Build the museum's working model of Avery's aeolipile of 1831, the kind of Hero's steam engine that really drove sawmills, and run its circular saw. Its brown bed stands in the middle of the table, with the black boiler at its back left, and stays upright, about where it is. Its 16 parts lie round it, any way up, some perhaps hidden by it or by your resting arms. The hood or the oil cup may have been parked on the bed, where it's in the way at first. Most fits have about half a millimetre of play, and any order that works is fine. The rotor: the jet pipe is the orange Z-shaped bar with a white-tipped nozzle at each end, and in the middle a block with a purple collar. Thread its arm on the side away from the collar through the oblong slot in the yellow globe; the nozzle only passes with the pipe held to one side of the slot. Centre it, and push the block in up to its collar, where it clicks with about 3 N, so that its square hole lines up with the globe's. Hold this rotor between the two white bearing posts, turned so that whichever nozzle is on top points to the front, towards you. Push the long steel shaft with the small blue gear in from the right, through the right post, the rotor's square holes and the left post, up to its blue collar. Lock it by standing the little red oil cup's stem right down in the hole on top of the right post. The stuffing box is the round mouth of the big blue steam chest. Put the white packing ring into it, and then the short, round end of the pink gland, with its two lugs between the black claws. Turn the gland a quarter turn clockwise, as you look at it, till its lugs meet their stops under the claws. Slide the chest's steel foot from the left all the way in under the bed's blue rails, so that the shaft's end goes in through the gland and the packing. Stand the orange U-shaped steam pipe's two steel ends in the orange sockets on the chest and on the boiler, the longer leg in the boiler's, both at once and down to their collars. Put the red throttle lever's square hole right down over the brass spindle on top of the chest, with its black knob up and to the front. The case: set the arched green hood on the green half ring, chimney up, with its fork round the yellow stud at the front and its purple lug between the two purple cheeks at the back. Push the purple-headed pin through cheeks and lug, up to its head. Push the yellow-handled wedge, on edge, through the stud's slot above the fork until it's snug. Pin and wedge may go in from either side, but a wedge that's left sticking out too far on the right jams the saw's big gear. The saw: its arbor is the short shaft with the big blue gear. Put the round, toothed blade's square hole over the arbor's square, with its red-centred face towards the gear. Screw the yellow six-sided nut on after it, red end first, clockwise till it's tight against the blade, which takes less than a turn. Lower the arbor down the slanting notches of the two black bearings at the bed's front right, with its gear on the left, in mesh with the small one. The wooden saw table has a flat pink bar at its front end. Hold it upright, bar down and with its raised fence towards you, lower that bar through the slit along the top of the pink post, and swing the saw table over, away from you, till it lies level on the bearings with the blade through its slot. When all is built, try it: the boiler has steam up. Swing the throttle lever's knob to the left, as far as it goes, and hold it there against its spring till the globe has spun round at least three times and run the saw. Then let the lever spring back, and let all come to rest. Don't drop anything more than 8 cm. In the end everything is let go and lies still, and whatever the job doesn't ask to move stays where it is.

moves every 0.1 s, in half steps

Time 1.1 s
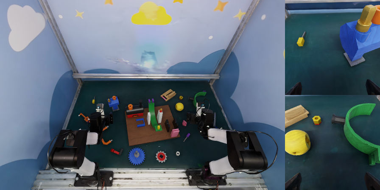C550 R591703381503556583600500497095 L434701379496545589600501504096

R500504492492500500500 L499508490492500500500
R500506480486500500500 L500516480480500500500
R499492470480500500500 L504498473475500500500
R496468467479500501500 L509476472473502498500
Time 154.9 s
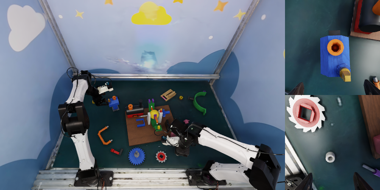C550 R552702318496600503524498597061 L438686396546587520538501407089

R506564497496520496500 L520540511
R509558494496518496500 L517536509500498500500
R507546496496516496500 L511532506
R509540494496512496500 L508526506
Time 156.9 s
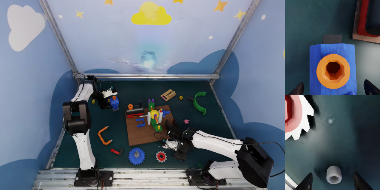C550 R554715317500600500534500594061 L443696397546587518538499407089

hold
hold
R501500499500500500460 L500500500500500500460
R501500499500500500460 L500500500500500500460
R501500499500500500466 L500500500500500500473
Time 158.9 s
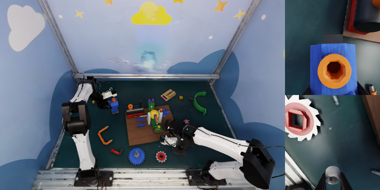C550 R549704319495600501533501594021 L443695389547588512537493407057

R375400527508480542490 L511402394528510475490
R363398526507476544490 L525414386534512466490
R357400526505472545490 L539428394538514462490
R353398527507470547490 L564442414546516455490
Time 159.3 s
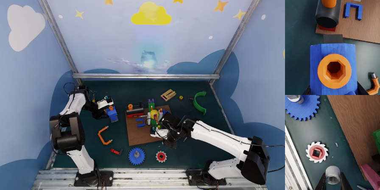C550 R529689325474596505524502597021 L445690368556581515535493406057

R351396526508468548490 L583450427550518448490
R350394527512468550490 L599450444553520440490
R351394529515466550490 L609448460553522434490
R368412526514470543490 L613440470551526430490
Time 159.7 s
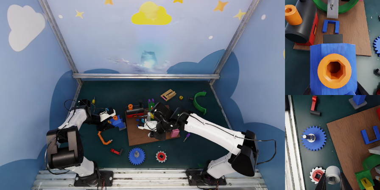C550 R509675330454589505512500599021 L457692354574565519528497404057

R385430523514474534490 L618434471549530427490
R412460514511480526490 L611426464543532424490
R431478507507484518490 L604420457539534422490
R450486501506488514490 L589422448530536428490
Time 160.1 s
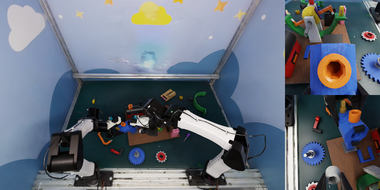C550 R498672333447585505506498600021 L473693345590541513515500401057

R458486503506490514490 L578426443524536434490
R465480501507492513490 L557434447517530446490
R469478500507492513490 L541444448512524455490
R473480498506492511490 L527444465512518463490
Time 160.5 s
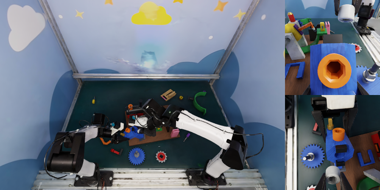C550 R496673333446584505505497600021 L481693336597525503504498400057

R475482500504494510490 L520442475513516468490
R477482500504494510490 L513440487514514472490
R477482500504494510490 L509442492514512475490
R480482500503494509490 L507446493513510476490
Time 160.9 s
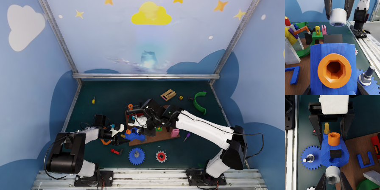C550 R495672333445583505504497600021 L482692334598521501501497400057

R484486501501494507490 L507448496514508477490
R490490501501496504490 L507448496514508477490
R497496500 L506454494511508480490
L504464493506508483490
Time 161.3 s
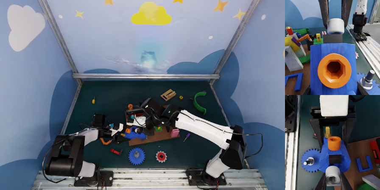C550 R493670333442582504502496600021 L483688335599516500499503400057

L501478493501506487490
L501486496501504493490
L501492499
L500496500
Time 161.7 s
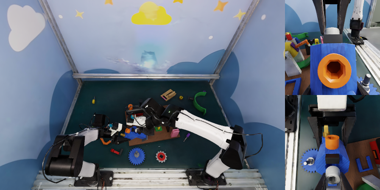C550 R493670333442582504502496600021 L483686334599511498498503400057

hold
hold
hold
hold
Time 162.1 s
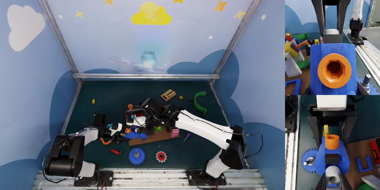C550 R493670333442582504502496600021 L483685334599511498497504400057

hold
R500504500
R496508499
R493510499
R493510499
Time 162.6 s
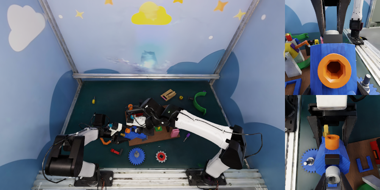C550 R493671333443582504502496600021 L483685334599511498497504400057

R494508500
R496504501
R496502501
R496502501
R496502501
R497504500
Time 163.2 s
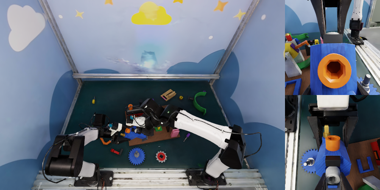C550 R492671333442582504501496600021 L483685334599511498497504400057

R499504501
R500506500
R503506500
R503506500
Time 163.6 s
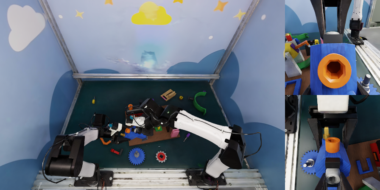C550 R492671333442581504501495600021 L483685334599511498497504400057

R504508499
R504506499
R504506499
R503504500
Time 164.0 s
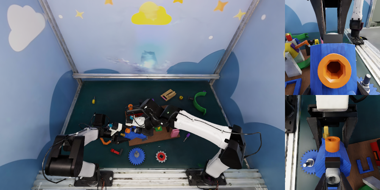C550 R492671333442582505502496600021 L483685334599511498497504400057

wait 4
R500500500500500503490
R497500500
R496500501
R494498503
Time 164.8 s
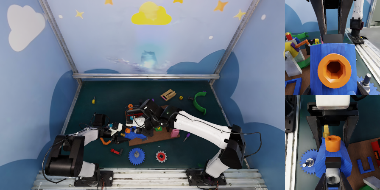C550 R492672333442582505502496600021 L483686334599512498498504400057

R493500501
R493502501
R494504500
R494504500
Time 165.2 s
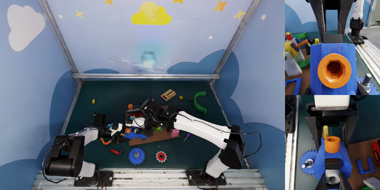C550 R492673333442581505502496600021 L483686334599512498498504400057

R496502499
hold
hold
hold
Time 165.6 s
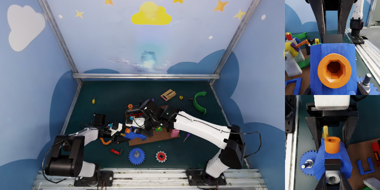C550 R492673333442581505502496600021 L483686334599512498498504400057

R499502499499498501514
R500502497497498500510
R507498499497500500507
R516492502497500497500
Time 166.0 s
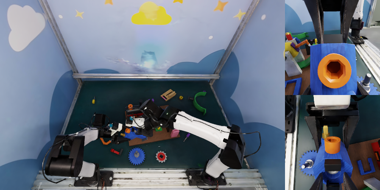C550 R492673333442581505502496600031 L483686334599512498498504400057

R527476507500506500500
R538460513500510503500
R565444532507524510500
R590432552511538517500
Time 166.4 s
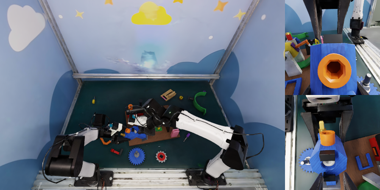C550 R497671335442581508508496600031 L483686334599512498498504400057

R621440569517556523500
R632452586521566527500
R645480587521574527510
R649494583521576527510
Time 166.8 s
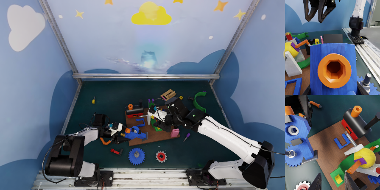C550 R520669346442574533541492591037 L483686334599512498498504400057

R652506572524578527512
R654508562525578528506
R654514551528578528507
R652516543531578528500
